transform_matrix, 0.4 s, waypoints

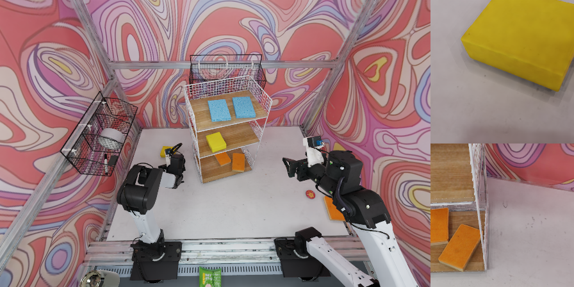R 237 -241 354, 88 22 -42, 24 -97 0, 90. L 417 306 42, 73 39 -56, 40 -91 -11, 90. Camera -132 57 884, 64 -1 -77, -1 -100 0
right matrix: 0.410 0.243 0.879 0.237 0.104 -0.970 0.219 -0.241 0.906 0.002 -0.423 0.354; gripper: 0.090
left matrix: 0.553 0.398 0.732 0.417 0.142 -0.911 0.388 0.306 0.821 -0.110 -0.560 0.042; gripper: 0.090

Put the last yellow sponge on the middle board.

right matrix: 0.410 0.241 0.879 0.236 0.103 -0.970 0.218 -0.242 0.906 0.001 -0.423 0.355; gripper: 0.091
left matrix: 0.455 0.382 0.804 0.445 0.168 -0.924 0.343 0.299 0.874 -0.021 -0.485 0.068; gripper: 0.091
